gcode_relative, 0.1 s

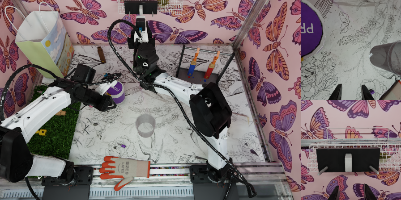R 506 -6 356, 97 -3 22, -3 -100 0, 32. L 270 127 135, 14 -54 -83, -57 -73 37, 27. Camera -93 -21 849, 47 -2 -88, -2 -100 2

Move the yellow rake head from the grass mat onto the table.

T1 G91 G1 X-3.2 Y-6.6 Z-6.0 A0.3 B0.5 C-0.5 S32.7
T2 G91 G1 X-0.7 Y5.3 Z-0.8 A0.4 B0.9 C1.7 S27.2
